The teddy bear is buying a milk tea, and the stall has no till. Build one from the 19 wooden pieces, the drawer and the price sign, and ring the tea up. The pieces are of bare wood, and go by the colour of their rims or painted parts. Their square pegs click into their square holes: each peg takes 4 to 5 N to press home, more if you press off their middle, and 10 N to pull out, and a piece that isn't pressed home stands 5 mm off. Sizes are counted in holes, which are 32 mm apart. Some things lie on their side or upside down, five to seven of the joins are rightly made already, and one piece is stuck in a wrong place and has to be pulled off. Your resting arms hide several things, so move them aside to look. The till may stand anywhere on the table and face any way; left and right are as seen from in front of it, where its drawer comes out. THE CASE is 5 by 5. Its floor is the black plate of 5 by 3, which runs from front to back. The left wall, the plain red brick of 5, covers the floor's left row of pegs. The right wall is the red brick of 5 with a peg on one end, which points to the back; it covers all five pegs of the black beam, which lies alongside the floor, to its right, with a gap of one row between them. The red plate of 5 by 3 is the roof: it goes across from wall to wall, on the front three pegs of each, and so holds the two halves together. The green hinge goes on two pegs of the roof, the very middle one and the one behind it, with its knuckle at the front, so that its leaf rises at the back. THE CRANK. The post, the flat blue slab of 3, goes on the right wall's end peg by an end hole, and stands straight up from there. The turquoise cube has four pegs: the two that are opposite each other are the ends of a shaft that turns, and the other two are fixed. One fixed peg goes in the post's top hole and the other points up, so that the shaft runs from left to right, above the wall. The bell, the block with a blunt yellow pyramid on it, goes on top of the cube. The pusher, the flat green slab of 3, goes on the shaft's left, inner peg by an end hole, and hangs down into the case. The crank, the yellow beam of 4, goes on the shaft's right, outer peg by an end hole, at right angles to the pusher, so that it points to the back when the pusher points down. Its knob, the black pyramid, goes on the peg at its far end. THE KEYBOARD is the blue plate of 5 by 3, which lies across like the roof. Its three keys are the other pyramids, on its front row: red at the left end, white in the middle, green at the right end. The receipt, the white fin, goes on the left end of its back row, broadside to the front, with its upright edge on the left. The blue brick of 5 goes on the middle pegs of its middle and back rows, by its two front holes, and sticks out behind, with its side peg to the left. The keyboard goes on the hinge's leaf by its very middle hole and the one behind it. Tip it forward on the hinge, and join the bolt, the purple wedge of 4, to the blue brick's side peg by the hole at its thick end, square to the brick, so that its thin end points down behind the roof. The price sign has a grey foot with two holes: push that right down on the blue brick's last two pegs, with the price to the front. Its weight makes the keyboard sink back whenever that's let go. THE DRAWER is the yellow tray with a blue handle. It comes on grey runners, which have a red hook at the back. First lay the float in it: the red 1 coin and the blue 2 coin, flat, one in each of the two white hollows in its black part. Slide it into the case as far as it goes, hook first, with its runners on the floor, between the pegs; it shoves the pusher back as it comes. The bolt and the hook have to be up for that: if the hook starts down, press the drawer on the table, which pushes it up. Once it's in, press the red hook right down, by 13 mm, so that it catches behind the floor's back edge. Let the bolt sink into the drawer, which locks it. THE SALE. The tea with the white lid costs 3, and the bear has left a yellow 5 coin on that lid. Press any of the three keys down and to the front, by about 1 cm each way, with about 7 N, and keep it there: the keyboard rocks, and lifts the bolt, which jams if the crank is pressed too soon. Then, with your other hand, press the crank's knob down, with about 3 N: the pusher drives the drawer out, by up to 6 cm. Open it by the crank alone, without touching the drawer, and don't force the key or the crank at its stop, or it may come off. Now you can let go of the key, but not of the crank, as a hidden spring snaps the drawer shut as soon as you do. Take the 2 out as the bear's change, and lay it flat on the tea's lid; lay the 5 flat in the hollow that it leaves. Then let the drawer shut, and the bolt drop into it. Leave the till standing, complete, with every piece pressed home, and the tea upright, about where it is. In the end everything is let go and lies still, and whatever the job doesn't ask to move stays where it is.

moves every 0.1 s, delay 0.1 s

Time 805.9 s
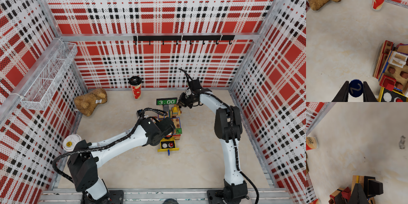C550 R543703419448578534577561479000 L485671352468573560589502546022

L461479502503489500490
L454478504503486500490
L462478501504489499490
L462481498503489500490
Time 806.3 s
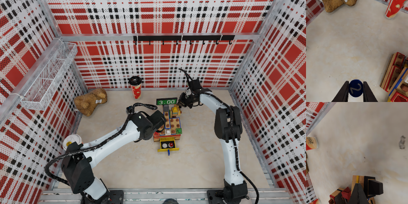C550 R543703419448578534577561479000 L474668354460573555582502557022

L460484497503488500490
L452485498503485501490
L461487496503488501490
L462487494502489501490
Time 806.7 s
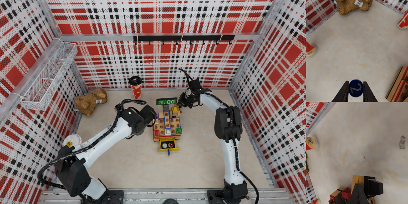C550 R543703419448578534577561479000 L464666355455573551575501566022

L459488492502488501490
L451488491502485501490
L462489491502488501490
L465489489502489502490
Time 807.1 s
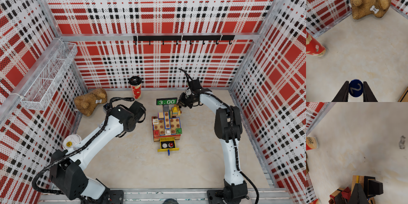C550 R543703419448578534577561479000 L451665355448573544565501576022

L462490488502488502490
L454490486502484502490
L450488483502482502490
L452488481502483502490
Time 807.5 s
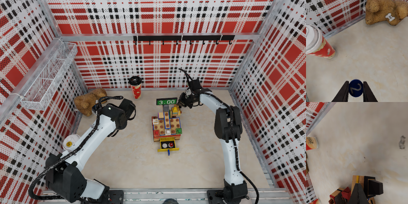C550 R543703419448578534577561479000 L438664352441573534552501586022

L455489480502484502490
L455489478502484502490
L456488478502484502490
L459488478501485502490
